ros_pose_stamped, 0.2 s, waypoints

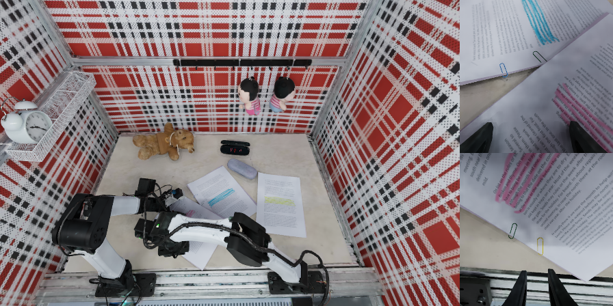R 104 129 57, 0 2 -100, 13 -99 -2, 24. L 298 151 16, 23 -72 -66, -95 -30 -1, 80. Camera -112 -52 899, 63 -2 -78, -2 -100 1
right_pose: {position: {x: 0.1044, y: 0.1294, z: 0.0570}, orientation: {x: -0.998, y: -0.067, z: 0.002, w: 0.009}}
right_gripper: {position: 0.0241}
left_pose: {position: {x: 0.2983, y: 0.1508, z: 0.0159}, orientation: {x: 0.734, y: -0.538, z: 0.337, w: 0.241}}
left_gripper: {position: 0.0804}

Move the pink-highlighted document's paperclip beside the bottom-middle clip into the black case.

right_pose: {position: {x: 0.1048, y: 0.1278, z: 0.0551}, orientation: {x: -0.998, y: -0.066, z: 0.004, w: 0.006}}
right_gripper: {position: 0.0246}
left_pose: {position: {x: 0.2952, y: 0.1545, z: 0.0092}, orientation: {x: 0.746, y: -0.537, z: 0.319, w: 0.231}}
left_gripper: {position: 0.0805}
